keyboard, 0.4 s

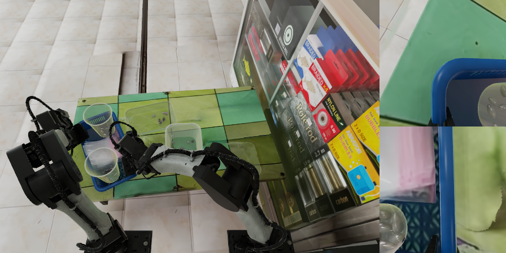R -201 795 346, -44 85 30, 86 29 43, 10. L -422 791 471, -5 79 62, 86 -29 43, 4. Camera 825, 2 84 55, 100 -2 0

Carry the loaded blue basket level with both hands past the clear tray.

R> d1 r1 s1 x10 L> r1 x4
